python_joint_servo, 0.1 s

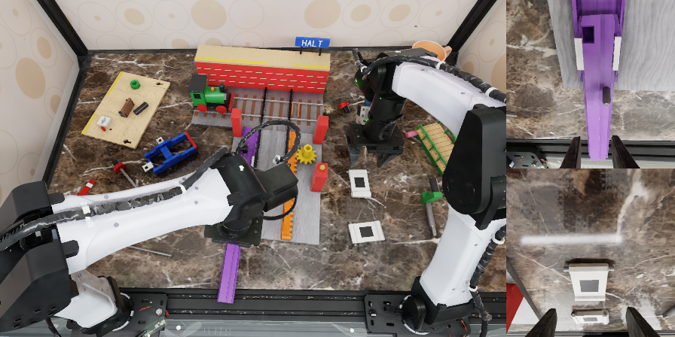R joints 11 118 92 -79 -2 12, 320 -239 66, -29 0 -96, -2 -100 0, 61. L joints -60 100 71 -69 -1 -53, 142 66 77, -6 13 -99, -13 -98 -13, 27. Camera -3 5 702, 43 3 -90, 1 -100 -3
right.servo_j([0.196, 2.067, 1.605, -1.376, -0.040, 0.201])
right.gripper.move(0.061)
left.servo_j([-1.047, 1.747, 1.244, -1.206, -0.019, -0.924])
left.gripper.move(0.027)

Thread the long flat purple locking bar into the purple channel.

right.gripper.move(0.062)
left.servo_j([-1.152, 1.817, 1.293, -1.291, -0.197, -1.047])
left.gripper.move(0.021)
